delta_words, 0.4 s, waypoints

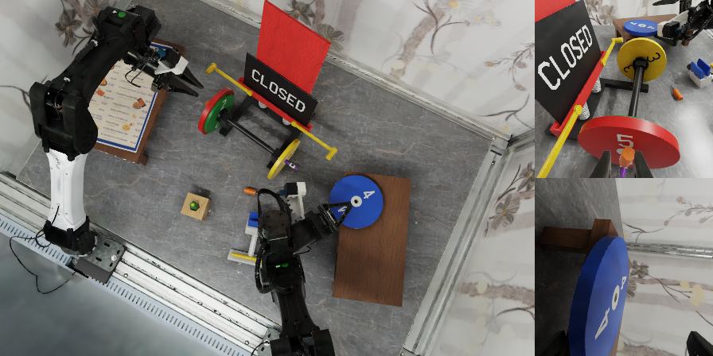R 161 902 83, 84 23 49, 19 -97 14, 93. L -175 866 372, 84 34 -42, -44 -2 -90, 20. Camera 1022, -1 98 18, 100 1 0

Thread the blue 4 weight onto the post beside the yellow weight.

R left 1 down 1 away 7 ccw 2 tipleft 1 open 1 L open 1
